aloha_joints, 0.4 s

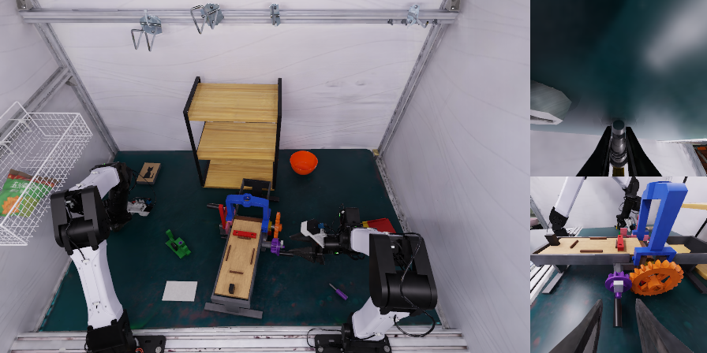R joints -3 93 38 -20 -73 -73, 263 -158 92, 13 95 -28, 99 -15 -2, 44. L joints 12 132 103 -71 -23 66, 375 457 17, -24 34 -91, -83 -56 1, 20. Camera -139 -67 873, 66 0 -75, -1 -100 0
[0.213, 2.312, 1.798, -1.239, -0.400, 1.152, 0.21, -0.058, 1.616, 0.656, -0.343, -1.278, -1.276, 0.48]

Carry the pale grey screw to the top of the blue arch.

[0.158, 2.203, 1.871, -1.361, -0.127, 0.645, 0.00, -0.058, 1.616, 0.656, -0.343, -1.278, -1.276, 0.49]
